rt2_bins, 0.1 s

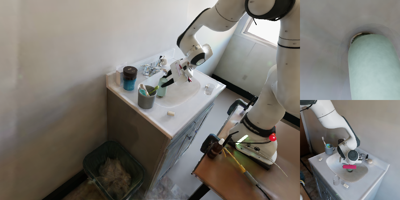R 538 -9 -18, 47 44 -76, -69 72 0, 61. Camera 117 742 579, 41 -63 -66, -75 -65 15

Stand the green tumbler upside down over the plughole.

0 128 128 126 128 128 128 103
